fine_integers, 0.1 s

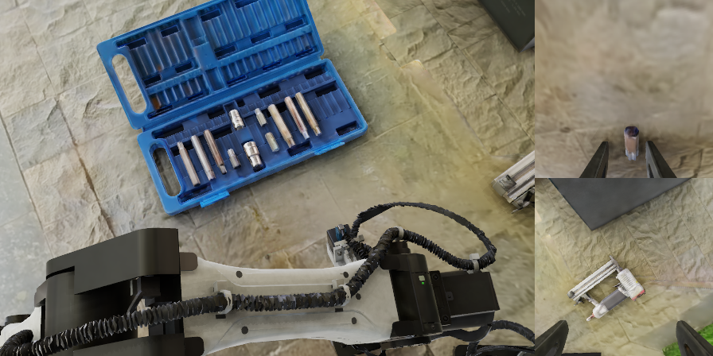R 277 -482 322, 48 -2 -87, -3 -100 1, 94. L 58 -96 16, -1 1 -100, 32 -95 -1, 33. Camera -1 -2 716, 35 4 -94, 2 -100 -4
27741,-48160,32223,30279,-353,7834,9400,5754,-9578,1570,-30872,-5024,135,3279

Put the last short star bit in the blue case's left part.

27738,-48143,32237,30282,-355,7842,9400,6480,-9588,1580,-30914,-5422,28,3322
